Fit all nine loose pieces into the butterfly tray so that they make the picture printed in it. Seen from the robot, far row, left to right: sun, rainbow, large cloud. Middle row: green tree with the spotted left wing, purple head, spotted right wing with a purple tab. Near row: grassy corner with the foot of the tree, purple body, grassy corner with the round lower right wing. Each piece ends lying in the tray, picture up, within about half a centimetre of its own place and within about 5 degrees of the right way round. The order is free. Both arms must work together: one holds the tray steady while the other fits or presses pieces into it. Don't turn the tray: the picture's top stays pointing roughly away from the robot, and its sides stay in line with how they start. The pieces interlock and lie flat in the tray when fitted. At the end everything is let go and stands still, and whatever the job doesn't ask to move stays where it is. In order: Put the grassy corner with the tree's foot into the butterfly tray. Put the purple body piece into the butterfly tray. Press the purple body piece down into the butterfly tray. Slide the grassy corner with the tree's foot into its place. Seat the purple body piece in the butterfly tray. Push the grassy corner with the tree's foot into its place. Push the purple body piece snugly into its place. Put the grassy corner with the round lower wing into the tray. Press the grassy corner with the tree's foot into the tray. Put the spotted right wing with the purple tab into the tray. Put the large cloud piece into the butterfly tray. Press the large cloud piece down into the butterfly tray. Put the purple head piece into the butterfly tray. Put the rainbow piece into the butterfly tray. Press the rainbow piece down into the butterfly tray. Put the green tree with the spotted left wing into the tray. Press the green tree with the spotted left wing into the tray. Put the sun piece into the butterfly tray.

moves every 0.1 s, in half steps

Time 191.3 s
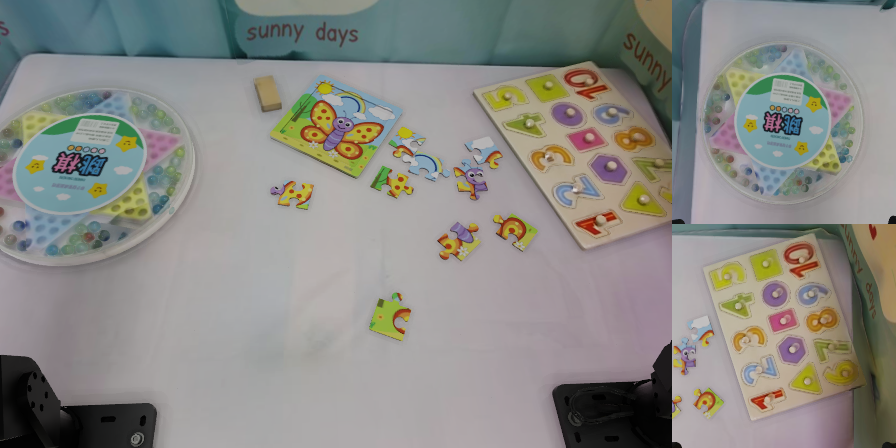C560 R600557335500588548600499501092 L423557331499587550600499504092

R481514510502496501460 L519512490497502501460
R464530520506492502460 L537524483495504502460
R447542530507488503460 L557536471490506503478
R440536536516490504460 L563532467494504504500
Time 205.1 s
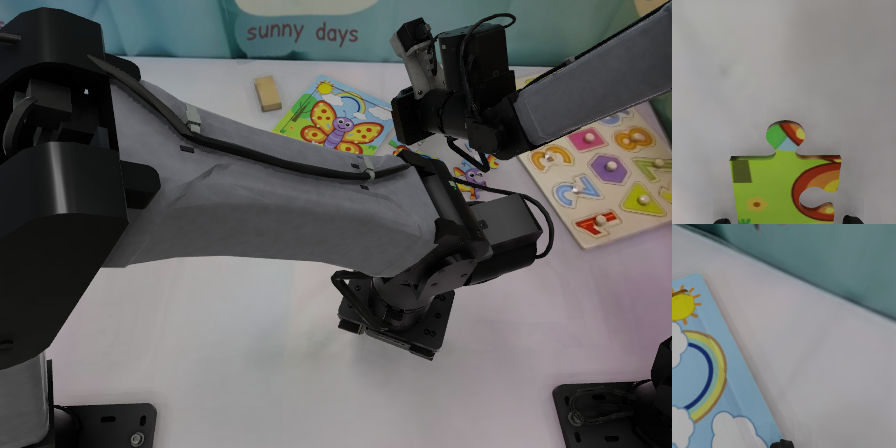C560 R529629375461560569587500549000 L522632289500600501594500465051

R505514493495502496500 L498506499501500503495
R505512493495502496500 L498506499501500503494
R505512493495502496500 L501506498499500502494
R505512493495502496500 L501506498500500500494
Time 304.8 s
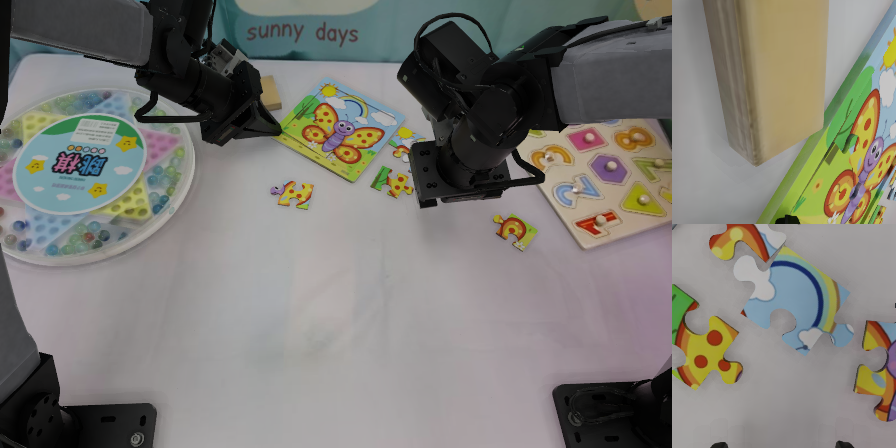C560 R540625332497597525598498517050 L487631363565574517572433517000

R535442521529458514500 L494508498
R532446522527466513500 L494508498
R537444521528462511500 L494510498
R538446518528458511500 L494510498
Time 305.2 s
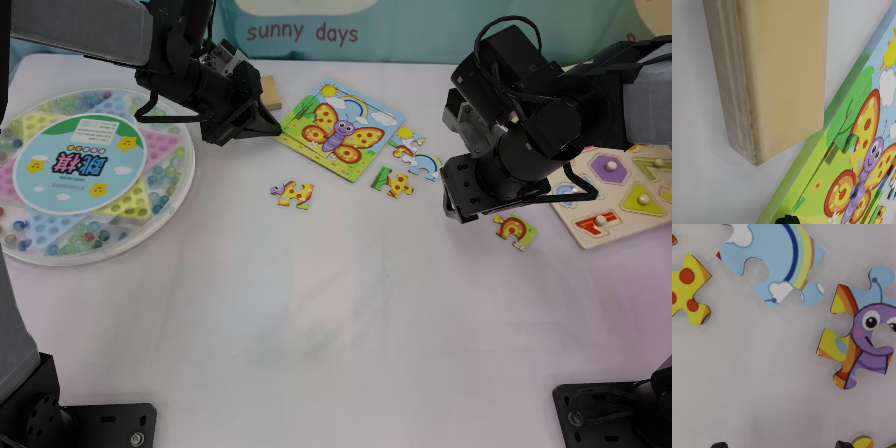C560 R549624327491597524594501533050 L487631363565574517572433517000

R536452519527464509500 L494508498
R539452516527460509500 L495510496
R546454508525456508500 L494508498
R544458509524464505500 L494510498
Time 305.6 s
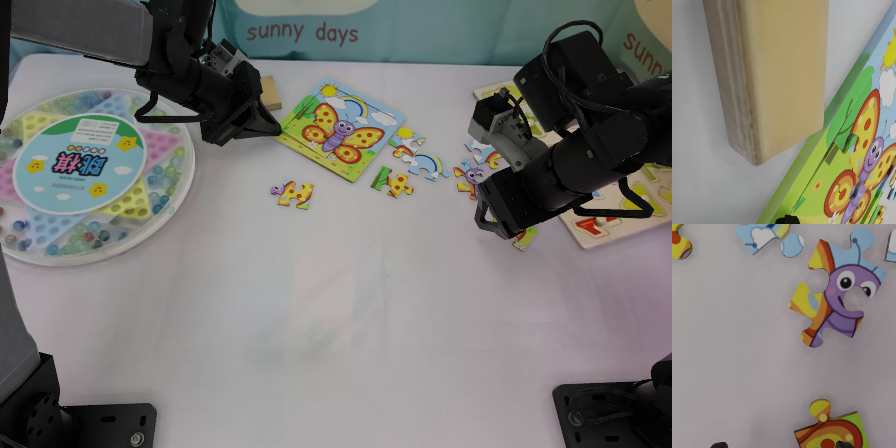C560 R558623323484596523588503547050 L487631363565574517572433517000

R546462504524458505500 L494510498
R543468500522454505500 L495510496
R542472502520460504500 L494508498
R531480508521460502500 L494508498
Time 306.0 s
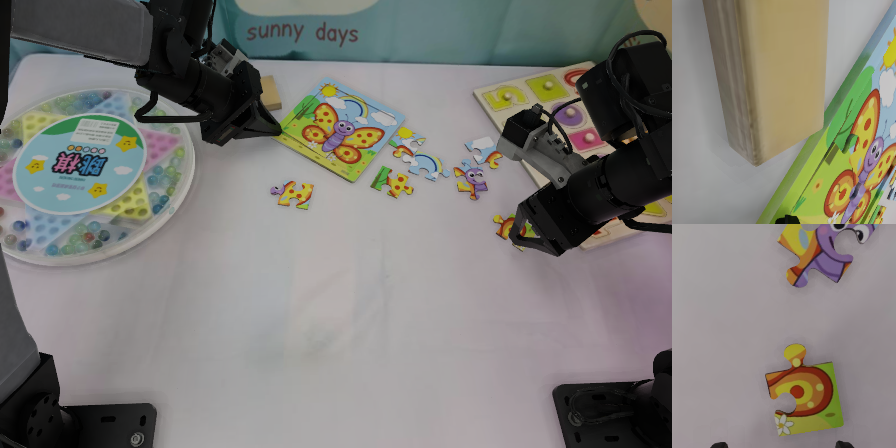C560 R565623318479596520579505561050 L487631363565574517572433517000

R518490514523460503500 L494510498
R517496518523464503500 L495510496
R514492525525470502500 L494510498
R507486535527478502500 L494508498
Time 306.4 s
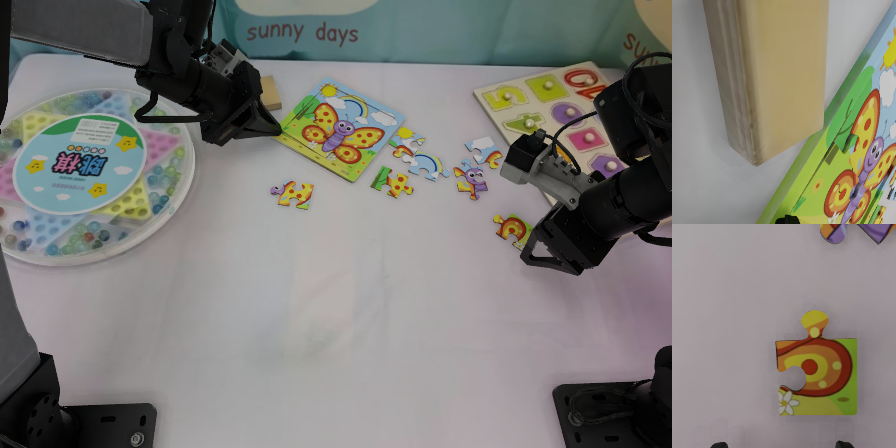C560 R568627314475596514570507571050 L487631363565574517572433517000

R502486542527486502500 L494510498
R500488548527492502500 L495508496
R500488552527496502500 L494510498
R502490553527498502500 L494508498
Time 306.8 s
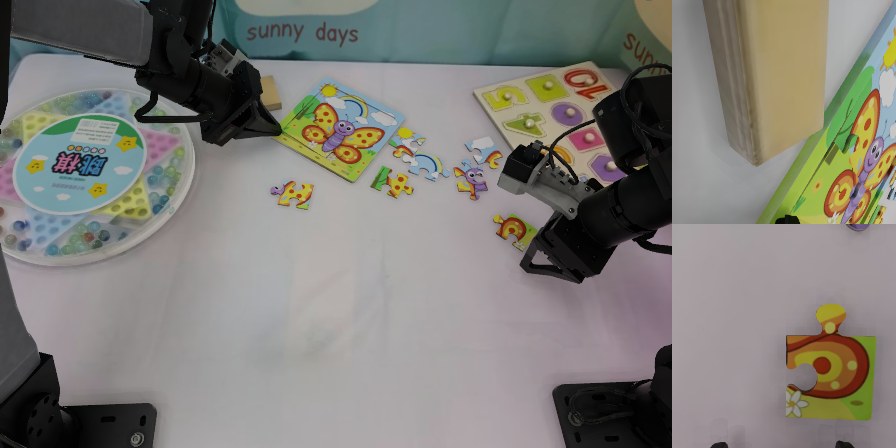C560 R568629313474596513567507574050 L487631363565574517572433517000

R502492553527498502500 L494510498
R502486553527498502500 L495510496
R502480553525498502500 L495508496
R501474555527498502500 L494508498
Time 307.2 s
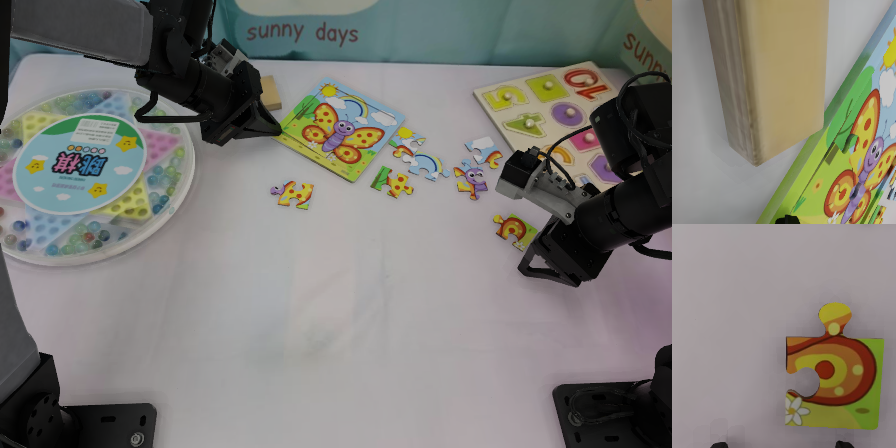C560 R568631313474596514566507574050 L487631363565574517572433517000

R502474553525500502500 L494510498
R502474553525500502500 L494508498
R502474553525500502500 L494508498
R500476548523500503500 L494508498
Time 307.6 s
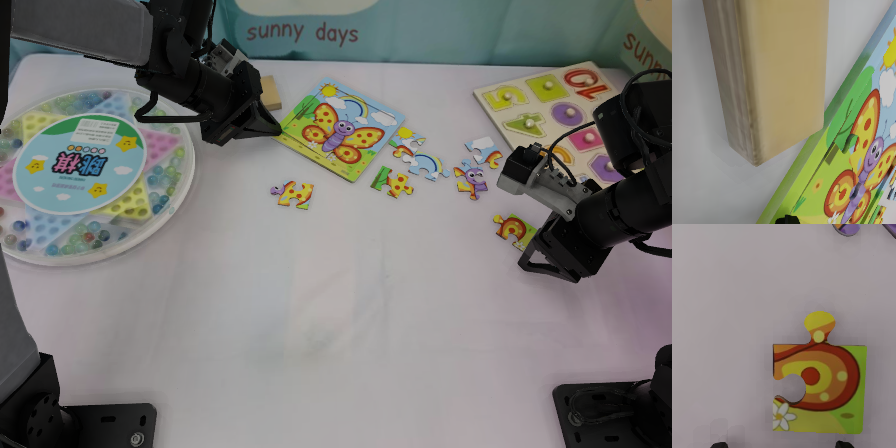C560 R569631315474595517566505575050 L487631363565574517572433517000

R499478539519500501500 L494508498
R499480530514500502500 L494508498
R498482521511500500500 L495508496
R500484515508500501500 L494508498
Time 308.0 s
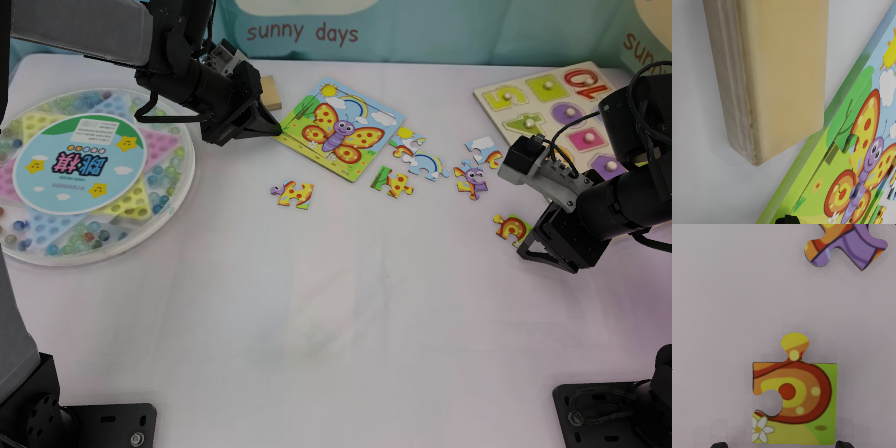C560 R568629318473594523566501575050 L487631363565574517572433517000

R500490511 L494510498
R501496503 L494510498
L495508496
L495508496
L494510498
R501508498 L494508498
R503514499 L494508498
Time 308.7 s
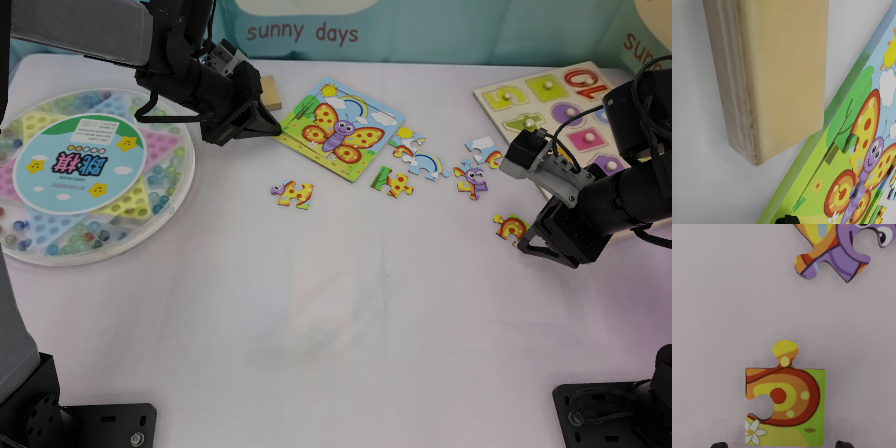C560 R568628319473593525566499575050 L487631363565574517572433517000

R503520499 L495508496
R503520497 L494510498
R502528490 L494508498
R502536486492500499500 L494508498
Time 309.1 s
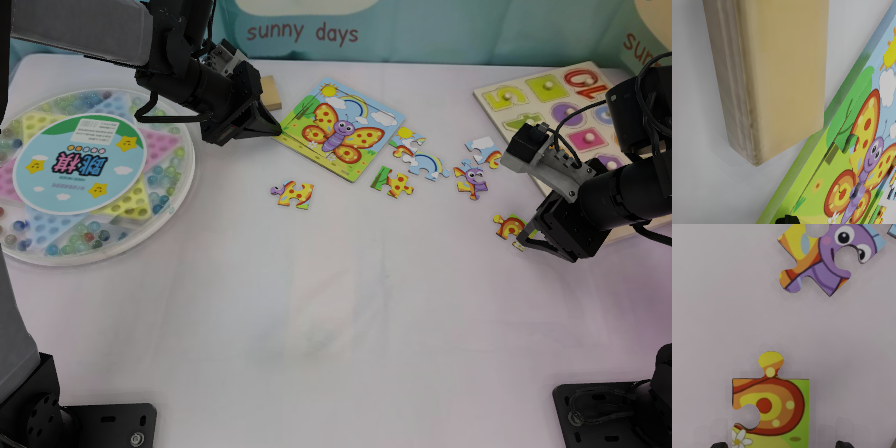C560 R568628322472592528566497575050 L487631363565574517572433517000

R503540482490500498500 L495510496
R503538477490500498500 L495510496
R503532477490500498500 L494508498
R503528477490500498500 L494508498
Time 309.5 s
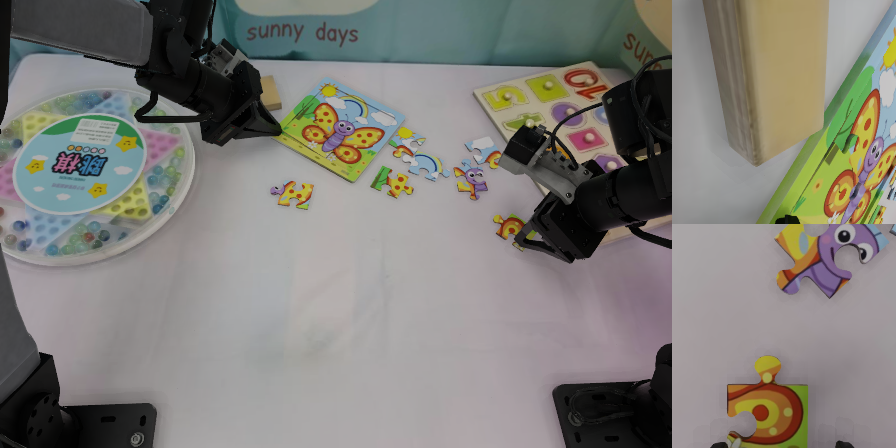C560 R568629322472592528566497575050 L487631363565574517572433517000

R503528477490500498500 L494510498
R503528477490500498500 L495510496
R502524479490500498500 L494510498
R501514487494500500500 L494510498
